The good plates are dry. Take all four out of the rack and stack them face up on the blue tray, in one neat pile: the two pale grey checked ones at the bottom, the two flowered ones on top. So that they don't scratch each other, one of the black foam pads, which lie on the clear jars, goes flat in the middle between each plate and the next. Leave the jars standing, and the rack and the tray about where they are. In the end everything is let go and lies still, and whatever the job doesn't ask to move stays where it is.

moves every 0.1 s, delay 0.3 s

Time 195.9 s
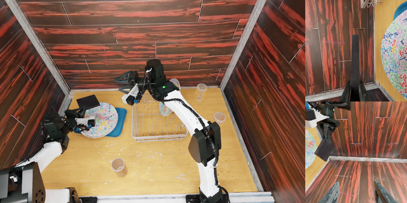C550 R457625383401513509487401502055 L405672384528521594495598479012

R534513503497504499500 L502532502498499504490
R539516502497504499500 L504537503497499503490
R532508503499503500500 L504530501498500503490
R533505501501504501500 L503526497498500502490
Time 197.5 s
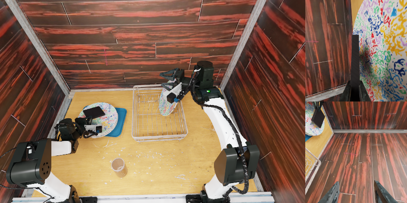C550 R506623387409514540487401506055 L404698387522535591493594466012

R533508499501506500500
R539512498501508501500
R532510499501506501500
R530511498501506501500
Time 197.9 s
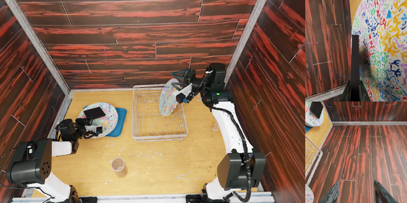C550 R518623387413513548488401506055 L405699386522535591492594466012

R533513497501506501500
R539517495500508501500
R532514497500506501500
R529514497501506501500
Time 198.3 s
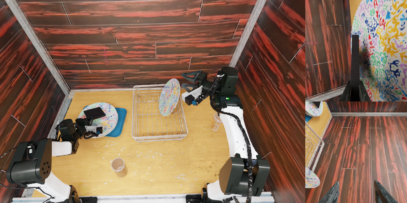C550 R530624387418512556489401505055 L405699386523535591492594466012

R531516496501506501500
R538520495501508501500
R532515497501507501500
R530515496501507501500
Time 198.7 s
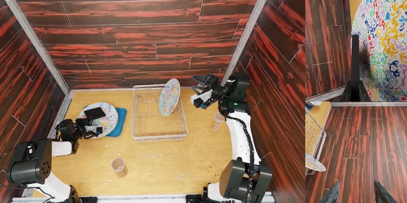C550 R542626385424511564489401505055 L405699386523535591492594466012

R532516495501507501500
R538520493500509502500
R531517495500508502500
R527517496499507502500
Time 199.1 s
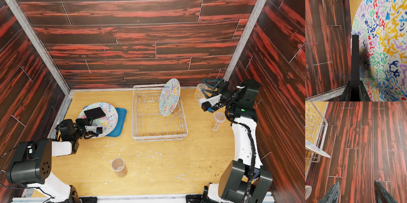C550 R554630384431510572490401504055 L405699386523535591492594466012

R524516496499506502500
R524516495498506503500
R523517496498505503500
R517515497498504503500
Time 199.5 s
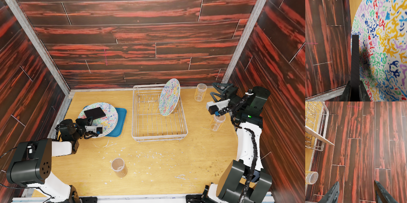C550 R565633382439509579490401504055 L405699386523535591492594466012

R513514497498503503500
R511514498498502503500
R510514498497502504500
R509514498497502504500
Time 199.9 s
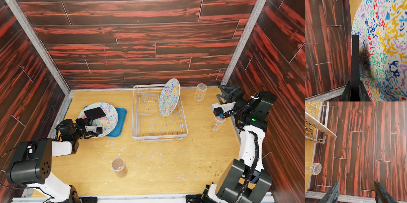C550 R572636381444509583491401504055 L405699386523535591492594466012

R509515498497502504500
R509515498497502504500
R507514498497502504500
R504512499497501503500
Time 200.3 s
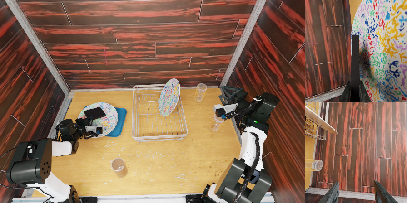C550 R575637380447509584491400505055 L405699386523535591492594466012

R502511500497500503500
R502510500497500503500
R502510500497500503500
R502510500497500503500
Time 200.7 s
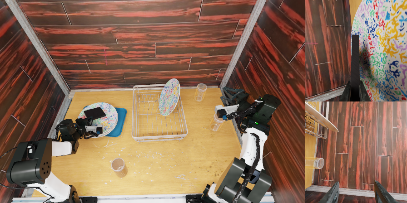C550 R577638380448509585492400505055 L405699386523535591492594466012

R501510500497500503500
R501509500498500503500
R501507501
R501503501
hold
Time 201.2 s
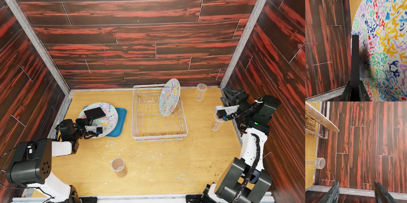C550 R577639380448509585493400506055 L405699386523535591492594466012

hold
hold
hold
hold
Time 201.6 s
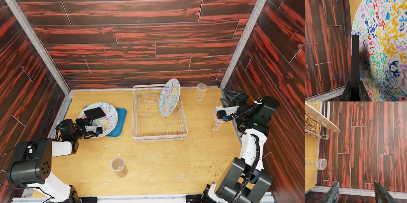C550 R577640380448509585495400507055 L405699386523535591492594466012

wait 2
L504500500
L508500500500502500490
L507500500
L504500501
L502500501500500500519
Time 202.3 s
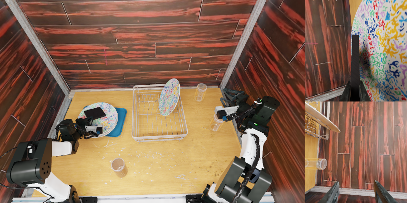C550 R577640380448509585495400507055 L406699386523535591492594466012

L502500501500500500519
L502500501500500500516
hold
hold
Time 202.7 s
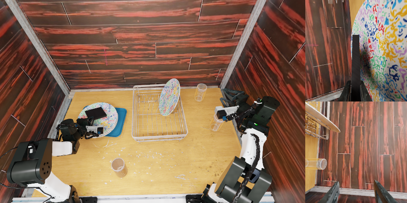C550 R577640380448509585495400507055 L407699386524535590491594466022

hold
L499508498493499502500
L499517495486499503500
L499515495484500504500
L499505498487500506500
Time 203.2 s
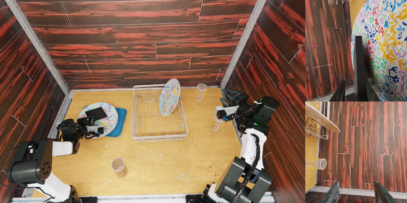C550 R577640380448509585495400507055 L408699386525536590491593465029

L499501496489501506500
L499504494490502506500
L496507482490502505500
L494507472490502504500
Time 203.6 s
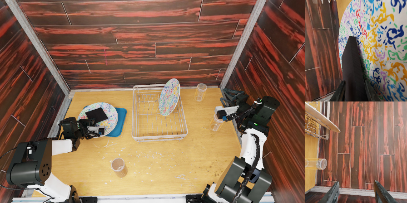C550 R577640380448509585495400507055 L408704384524549584490587452029

L486496466491496501500
L479491461492490499500
L478493468493489498500
L501485479493487494500
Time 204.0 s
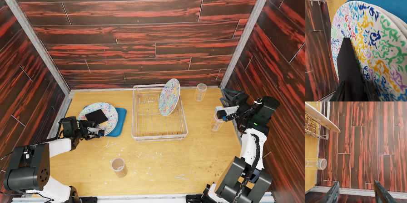C550 R577640380448509585495400507055 L408705379524558578487582444029

L526478488493486491500
L539478494493487489495
L539476502495487489495
L529480507496485490500
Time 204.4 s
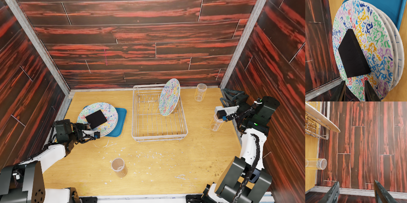C550 R577640380448509585495400507055 L406700371518560578495580440029

L518487505496486492500
L521488505497487492500
L524488506497487492500
L533486508497488491500
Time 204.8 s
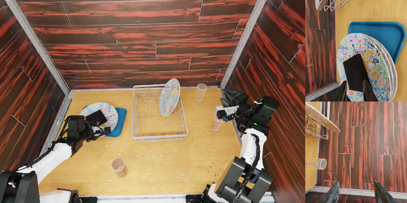C550 R577640380448509585495400507055 L422693371519561577507577437025

L525487508498489493500
L523488507499488493500
L524488506499487492500
L533487507499487491500
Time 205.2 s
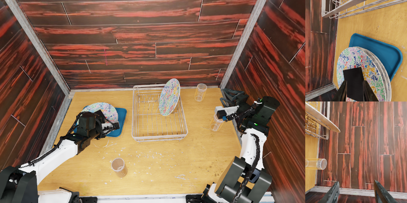C550 R577640380448509585495400507055 L433689372519562577518574436025

L525487507500489492500
L524487507500488492500
L526488506500487492500
L534487507501487491500
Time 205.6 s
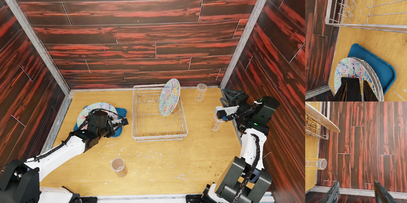C550 R577640380448509585495400507055 L445686373518561577528572436025

L528489506501489493500
L525490506502488492500
L526490506502487492500
L535489505502487490500
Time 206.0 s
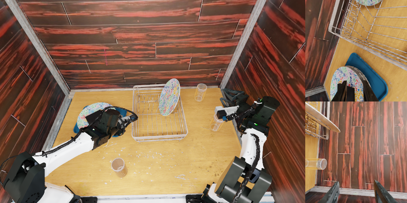C550 R577640380448509585495400507055 L457683374518560578539569439025

L528490505502489492500
L526491505503488492500
L527492505503487491500
L535491505504486490500
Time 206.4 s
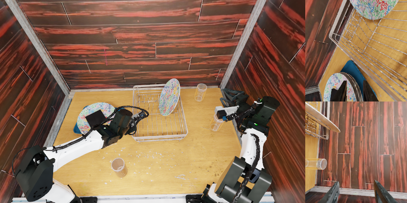C550 R577640380448509585495400507055 L469681374517558580549565442025

L528493503503489492500
L526493504504488492500
L526493505505487491500
L534493506506486490500
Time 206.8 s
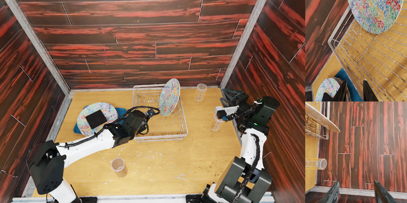C550 R577640380448509585495400507055 L481679374516555582560561448025

L527495504505489492500
L526496503505488492500
L526495504506487491500
L534494504507486489500
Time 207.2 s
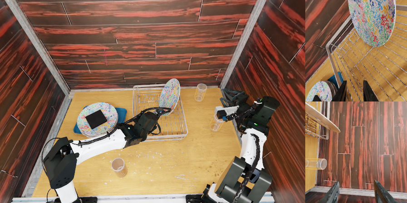C550 R577640380448509585495400507055 L493678374514550585569557455025

L526497501506489492500
L525499500506491493500
L526499501506491493500
L534498502507491491500
